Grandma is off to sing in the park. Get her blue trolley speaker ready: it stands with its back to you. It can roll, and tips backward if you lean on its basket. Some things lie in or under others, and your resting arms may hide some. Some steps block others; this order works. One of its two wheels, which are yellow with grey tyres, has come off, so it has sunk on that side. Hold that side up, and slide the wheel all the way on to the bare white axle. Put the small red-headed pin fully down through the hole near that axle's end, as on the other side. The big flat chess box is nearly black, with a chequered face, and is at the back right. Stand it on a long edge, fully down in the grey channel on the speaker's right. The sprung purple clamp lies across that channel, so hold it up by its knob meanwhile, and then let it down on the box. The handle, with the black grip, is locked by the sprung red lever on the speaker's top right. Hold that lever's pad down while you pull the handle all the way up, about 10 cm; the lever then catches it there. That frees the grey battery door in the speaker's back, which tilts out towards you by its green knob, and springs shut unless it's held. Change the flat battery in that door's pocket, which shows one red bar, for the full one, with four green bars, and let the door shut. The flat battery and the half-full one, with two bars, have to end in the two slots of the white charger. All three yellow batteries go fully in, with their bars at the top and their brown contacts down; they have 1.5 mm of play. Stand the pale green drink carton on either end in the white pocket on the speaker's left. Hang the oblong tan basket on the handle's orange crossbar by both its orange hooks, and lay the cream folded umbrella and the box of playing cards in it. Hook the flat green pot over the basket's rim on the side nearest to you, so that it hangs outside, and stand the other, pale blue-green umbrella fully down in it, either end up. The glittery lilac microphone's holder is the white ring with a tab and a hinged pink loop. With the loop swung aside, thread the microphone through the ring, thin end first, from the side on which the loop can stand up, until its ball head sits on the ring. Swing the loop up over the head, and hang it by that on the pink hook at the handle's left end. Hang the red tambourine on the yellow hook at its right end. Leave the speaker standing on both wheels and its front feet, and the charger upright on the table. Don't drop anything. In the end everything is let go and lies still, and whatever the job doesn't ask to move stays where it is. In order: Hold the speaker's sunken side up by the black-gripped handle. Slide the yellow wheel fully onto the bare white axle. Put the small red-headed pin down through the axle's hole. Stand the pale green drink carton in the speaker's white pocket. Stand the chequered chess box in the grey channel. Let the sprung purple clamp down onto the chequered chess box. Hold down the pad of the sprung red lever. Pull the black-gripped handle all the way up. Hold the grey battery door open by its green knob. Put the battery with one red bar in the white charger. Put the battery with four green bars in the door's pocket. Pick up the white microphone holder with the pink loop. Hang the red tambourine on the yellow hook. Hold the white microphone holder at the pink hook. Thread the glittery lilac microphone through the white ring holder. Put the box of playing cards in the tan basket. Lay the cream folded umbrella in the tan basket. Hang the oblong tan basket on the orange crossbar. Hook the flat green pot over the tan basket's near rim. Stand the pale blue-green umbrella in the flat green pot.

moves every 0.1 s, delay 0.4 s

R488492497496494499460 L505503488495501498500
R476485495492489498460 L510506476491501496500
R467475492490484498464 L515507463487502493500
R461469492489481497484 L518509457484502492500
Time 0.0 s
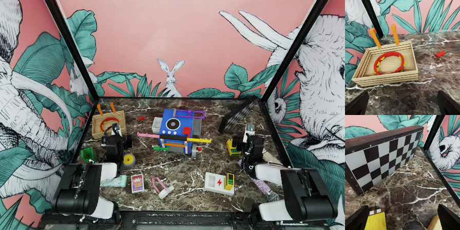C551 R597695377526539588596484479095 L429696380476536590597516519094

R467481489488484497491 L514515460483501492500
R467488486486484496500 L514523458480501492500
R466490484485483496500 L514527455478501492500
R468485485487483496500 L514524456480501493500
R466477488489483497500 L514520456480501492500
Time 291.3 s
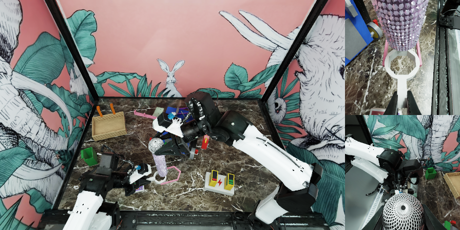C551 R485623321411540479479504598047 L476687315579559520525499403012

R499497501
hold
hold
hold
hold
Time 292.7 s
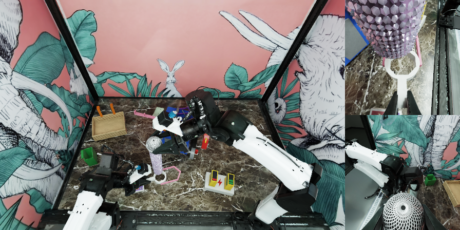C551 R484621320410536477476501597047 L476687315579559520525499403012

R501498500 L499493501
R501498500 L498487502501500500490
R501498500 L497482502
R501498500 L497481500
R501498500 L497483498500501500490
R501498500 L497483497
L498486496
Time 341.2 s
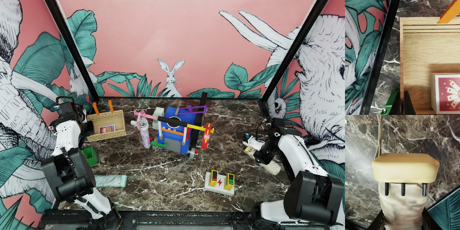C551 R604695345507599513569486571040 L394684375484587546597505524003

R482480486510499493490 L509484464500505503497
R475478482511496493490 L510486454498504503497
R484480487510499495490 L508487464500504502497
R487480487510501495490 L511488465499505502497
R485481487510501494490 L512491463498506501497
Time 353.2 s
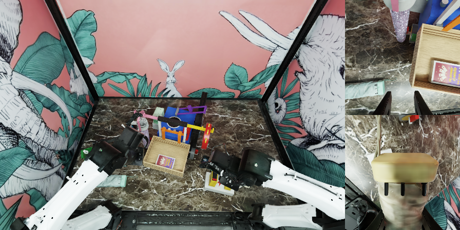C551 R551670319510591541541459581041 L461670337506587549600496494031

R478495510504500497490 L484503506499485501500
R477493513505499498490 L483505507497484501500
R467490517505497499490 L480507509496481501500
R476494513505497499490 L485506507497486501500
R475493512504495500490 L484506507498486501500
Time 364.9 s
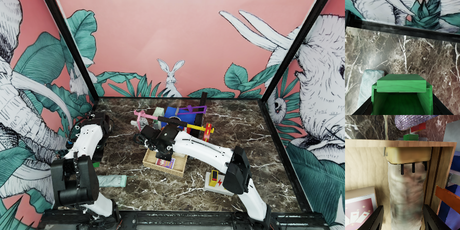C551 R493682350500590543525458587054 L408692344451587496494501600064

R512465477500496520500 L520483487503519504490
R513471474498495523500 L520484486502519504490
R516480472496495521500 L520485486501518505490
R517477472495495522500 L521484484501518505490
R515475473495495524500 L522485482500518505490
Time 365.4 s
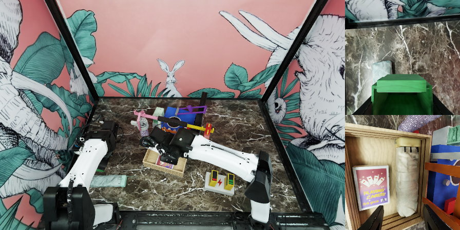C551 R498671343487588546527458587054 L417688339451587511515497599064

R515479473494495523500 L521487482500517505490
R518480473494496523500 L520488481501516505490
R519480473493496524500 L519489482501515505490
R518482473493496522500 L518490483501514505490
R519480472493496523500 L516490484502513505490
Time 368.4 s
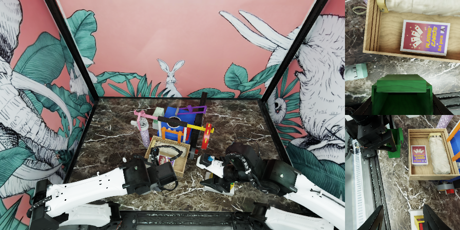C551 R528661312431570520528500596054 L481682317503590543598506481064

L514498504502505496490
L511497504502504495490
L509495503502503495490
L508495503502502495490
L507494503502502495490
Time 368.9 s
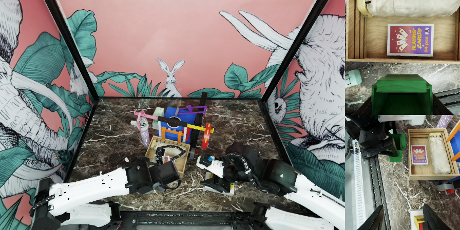C551 R528661312431570520528500596054 L485682318507590543596505473064

L507494503502501495490
L506495502502501495490
L504495502501500496490
L502496501
L501498500
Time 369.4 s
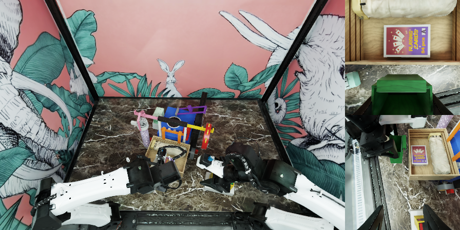C551 R528661312431570520528500596054 L486682318509590543596504472064

hold
hold
L501503504501500498490
L501508508502500497490
L502509511
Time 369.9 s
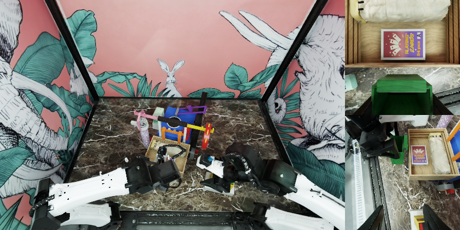C551 R528661312431570520528500596054 L487682318512589544596501472064

L504508512
L506507510
L505510507
L503514503
L503514501
L503512501
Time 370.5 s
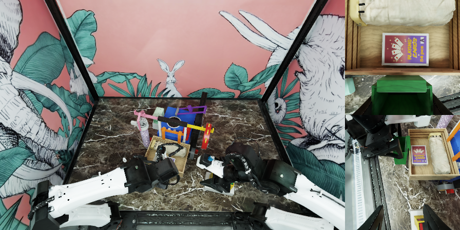C551 R528661312431570520528500596054 L487684322515588546596498473064

L503511501502500500490
L502512501504500499490
L501511501505500499490
L501505502505500499490
L501501501503499500490
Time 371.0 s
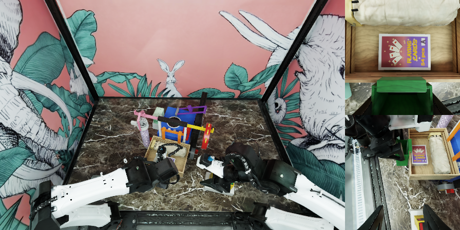C551 R528661311432570520528500596054 L488687322515587546596498472064

hold
hold
hold
hold
L500502501
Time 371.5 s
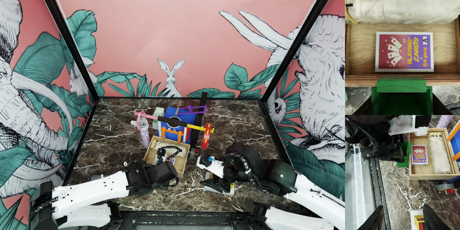C551 R528661311432570520528500596054 L488690323516586549596498471063

L500502501
hold
hold
hold
hold
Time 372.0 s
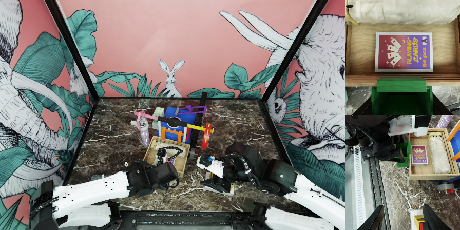C551 R528661311432570520528500596054 L488690323515585550596499472063

L500501500500500500523
L500501500500500500523
L499501500500501500516
hold
hold
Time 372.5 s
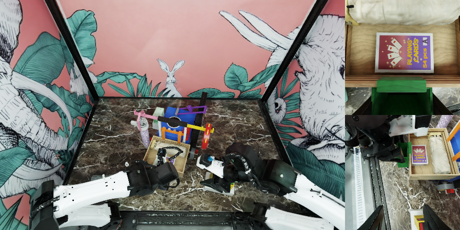C551 R528661311432570520528500596054 L488690323515585550596499472077

hold
hold
hold
L498488493
L497478486
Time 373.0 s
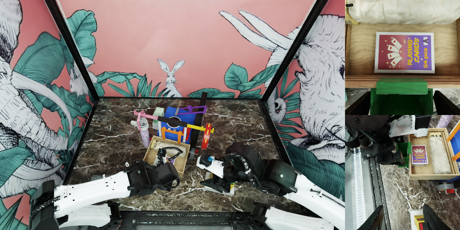C551 R528661311432570520528500596055 L488690323515585550596499472085

L494467481
L493459480
L488459480500497500500
L483462480500497502500
L472479487500503507500
L464495496499509512500
L459507501498516515500
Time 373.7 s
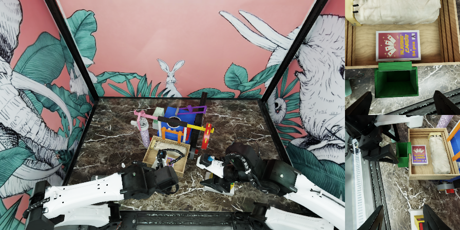C551 R528661312432570520528500596054 L488678315520585549595497467085

L460515501496521517500
L466517497494526517500
L471515495492528515500
L475512494491530513500
L477510493490532512500
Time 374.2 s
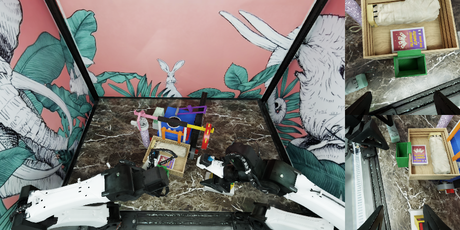C551 R528661312432570520528500596054 L477676315516586548591505460085

L479508491489534510500
L480507490489535509500
L480507489490535509500
L480506489491536509500
L479506489492535511500
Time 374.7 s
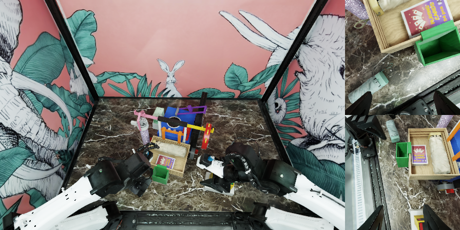C551 R528661312432570520528500596054 L464679317514592538577514437085

L477507491493534512500
L475511493493530515500
L472514495492527517500
L469519497491523520500
L465522500490519522500
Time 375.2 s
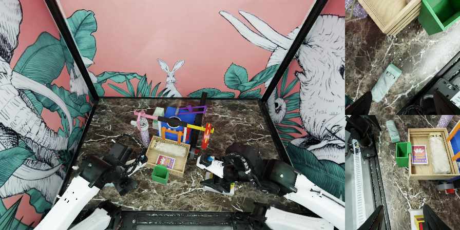C551 R528661312432570520528500596055 L451682317507596525548519414085

L467524504489516522500
L471523509489515521500
L481515509493511515500
L488514511493510512500
L493513511493509510500
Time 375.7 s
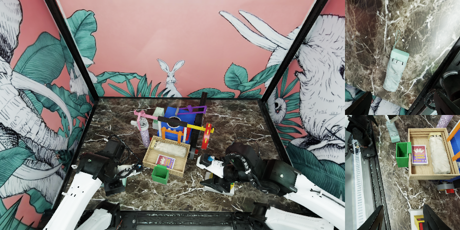C551 R528661312432570520528500596055 L439689317489598516525518405085

L496516511491509510500
L498513507492507507500
L501509506494506505500
L503507504495505503500
L504508503494505503500
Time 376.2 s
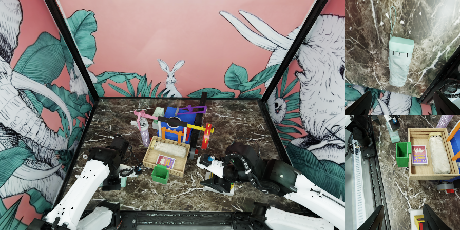C551 R528661312432570520528500596055 L434696322472596507509509401085

L504508502494505503500
L504508502493504503500
L504508502493504503500
L504506501494504502500
L503502500496503501500
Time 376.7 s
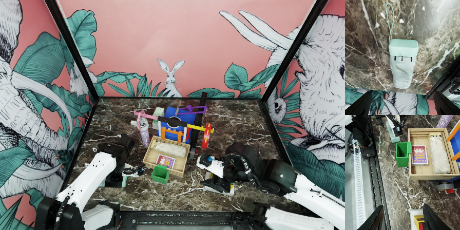C551 R528661312432570520528500596055 L434699324468595504503505400085

L502500499497502500500
L501499498
L502499498
L501499497
L501499498
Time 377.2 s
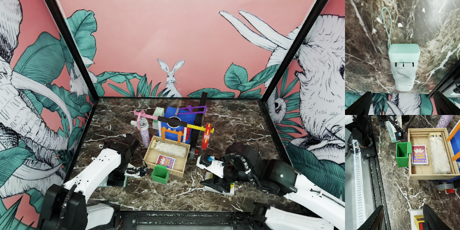C551 R528661312432570520528500596055 L435701325465594502498502400085

L502498498
L502498498
L501499498
hold
hold
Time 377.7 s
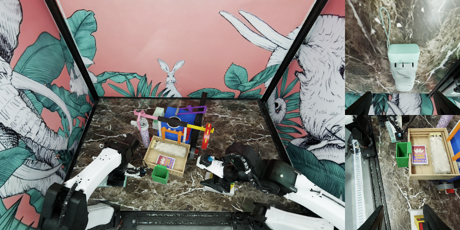C551 R528661312432570520528500596055 L435701325465594501498500400085

hold
hold
hold
L498514500501498500494
L496525501501497500494
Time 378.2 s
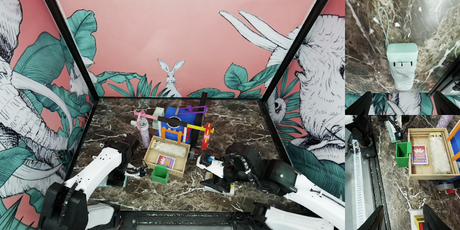C551 R528661312432570520528500596055 L435701325465594500497499400085

L496527500
L495528501
L495524504
L494524503
L494520502
L495517503
L495515503
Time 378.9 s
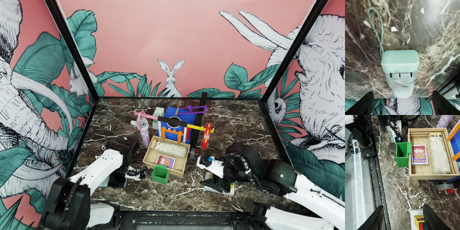C551 R528661312432570520528500596055 L434708324465593498499498400080

L495515501
L495514500
L495514499
L495514499
L495512499
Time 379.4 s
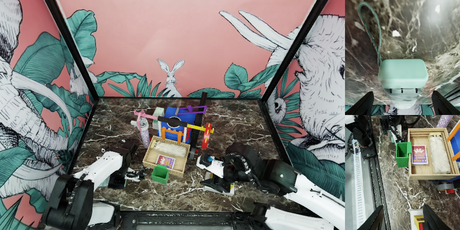C551 R528661312432570520528500596055 L432714325465594499500499400080

L496509499
L497506499
L497506498
L497505497
L498504497
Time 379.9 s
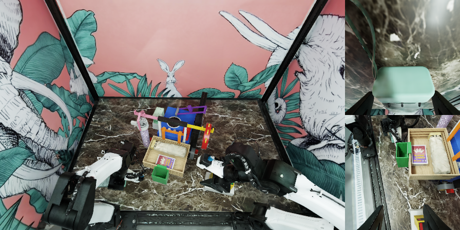C551 R528661312432570520528500596055 L432717325465594500499499400080

L499502499
hold
hold
hold
hold
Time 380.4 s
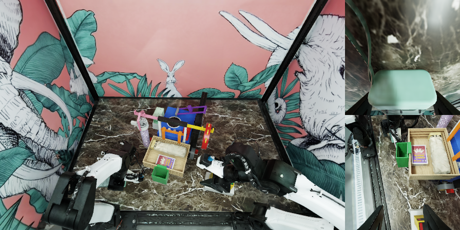C551 R528661312432570520528500596055 L431718325466594500499500400080

L499500499499500500493
L499500500499500500493
L500500500499500500486
L500500500500500500486
L501499501500500500486
L501499501500500500486
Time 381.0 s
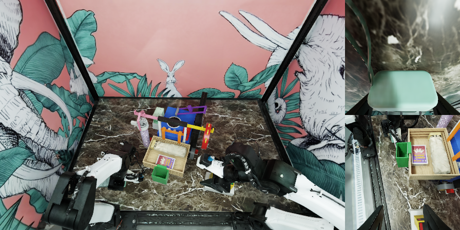C551 R528661312432570520528500596055 L431718325466594499500499400071

L501499501500500500486
L501499501500500500486
L500499501500500500486
L500499501500500500486
L500499501500500500486
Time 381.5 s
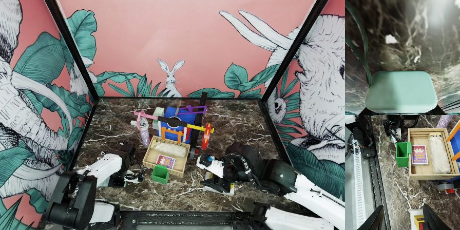C551 R528661312432570520528500596055 L431719325465594499500499400050

L501499501500500500493
L500499501500500500493
L500499501501500500493
hold
hold
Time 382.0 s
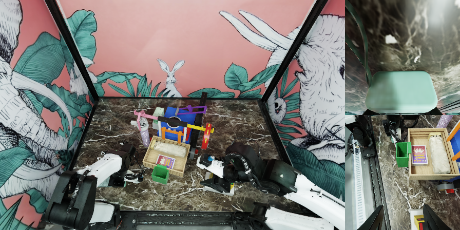C551 R528661312432570520528500596055 L431719325465594499500499400046

hold
L500484500
L500469500
L503454499505499498490
L505446496509499495490
L509451488512498492490
L513457483513496489490
L518462483513493487490
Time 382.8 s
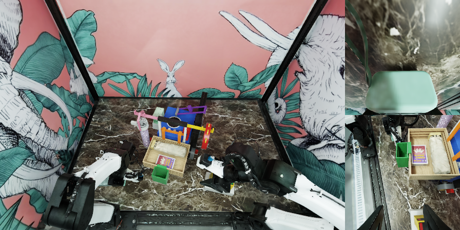C551 R528661312432570520528500596055 L431712326466594502500502400046

L520463486514490484490
L523462491513486482490
L524462493511484481490
L527463495509482480490
L528463497508481478490
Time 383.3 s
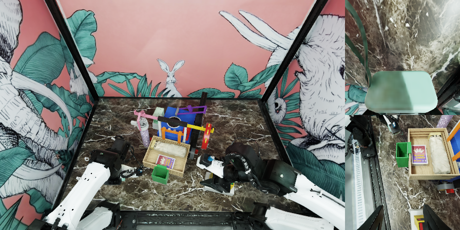C551 R528661312432570520528500596055 L436694323479596520504521402046

L530464499507480477490
L531463501507480476490
L533464504507480476490
L533464506508480475490
L533466508509480475490
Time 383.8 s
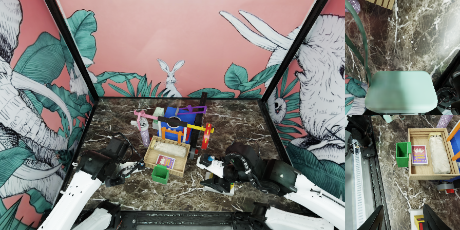C551 R528661312432570520528500596055 L445679320495596528527529408046

L534466509510481475490
L533466509511481474490
L532464512513480473490
L529463513515479472490
L527462514516479472490
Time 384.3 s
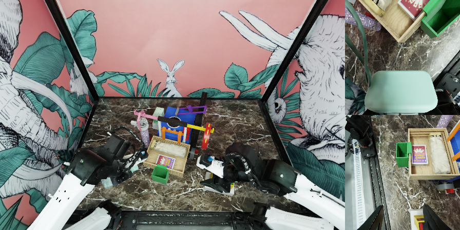C551 R528661312432570520528500596055 L456668320512593536550525417046

L525461515516479471490
L524461516515478470490
L523462517515478469490
L522463516515478468490
L521465517515478468490
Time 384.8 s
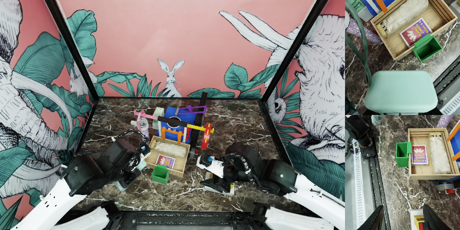C551 R528661312432570520528500596055 L466660318527584547568518429046

L520469517514477468490
L520473518514477469490
L520474519515476469490
L518477519517476470490
L515477518517477471490
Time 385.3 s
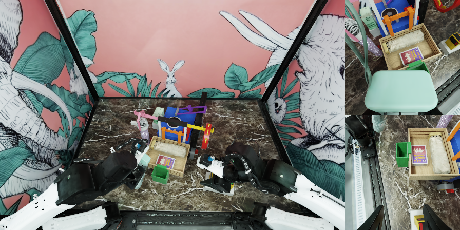C551 R528661312432570520528500596055 L473653319539569562582505443046

L511478517516479474490
L507479515514481476490
L506481513512484478490
L505486511511486481490
L505488510510488482490
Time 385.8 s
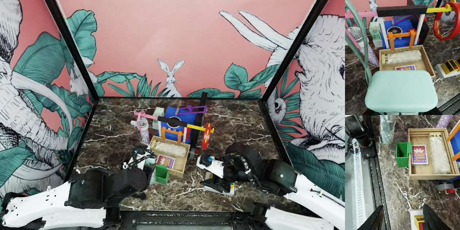C551 R528661312432570520528500596055 L480652321538550578591494459046

L504487508508490484490
L502484507506492486490
L501483505505494487490
L501485505504495489490
L501486504504495490490
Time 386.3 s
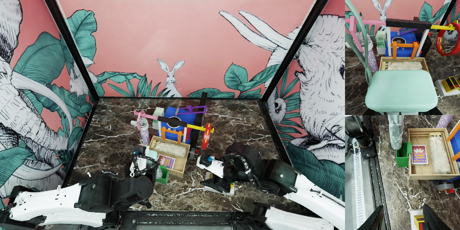C551 R528661312432570520528500596055 L482653323535540585594488467046

L501486504504495490490
L501488503503496491490
L501491502502498493490
L501495501501499495490
L502498500
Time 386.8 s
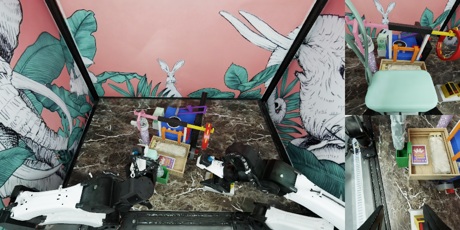C551 R528661312432570520528500596055 L482651324534536587594485470047

hold
L502502500
L501502500
L501502500
L501502500
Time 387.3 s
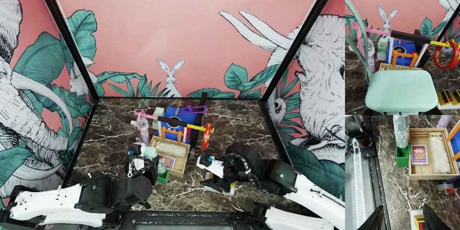C551 R528661312432570520528500596055 L482648325534532588593478472047

L501502500
hold
L501501499
L501501499
L501508500499502501490
L500514501498502501490
L500517501498502502490
L499514502
L501510502
L501510502
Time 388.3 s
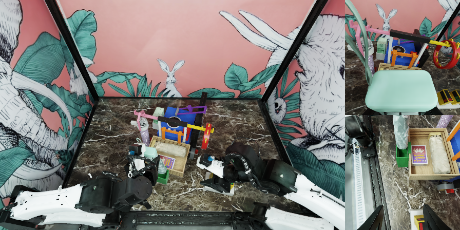C551 R528661312432570520528500596055 L482651325534533588593479471047

L503509501500501500490
L505508500501501501490
L506507500502501504490
L508509499503500507490
L508507499504499509490
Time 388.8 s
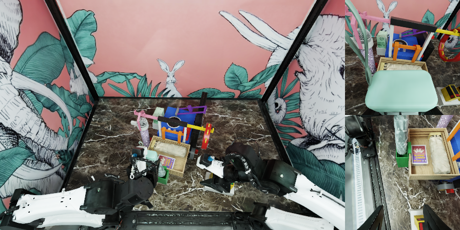C551 R528661312432570520528500596055 L482657325534535587594481471047

L508506498504499509490
L505503499504499508490
L503501499504498507490
L503500499504498507490
L504500499504498508490
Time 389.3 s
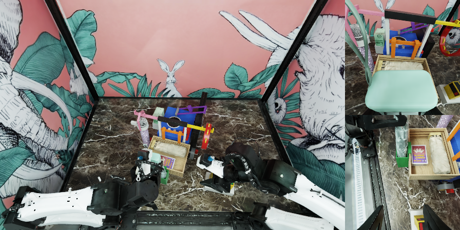C551 R528661312432570520528500596055 L486662325532537587595491469047

L501497499504498505490
L499494500503498502490
L496491501503498500490
L496491502502498500490
L496491501502498500490
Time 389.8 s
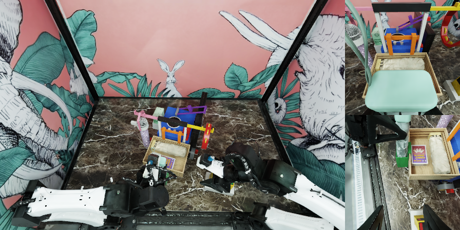C551 R528661312432570520528500596055 L489665324529538588595501469047

L496491501502498500490
L497491501502498499490
L498493501
L498496501
L499498501
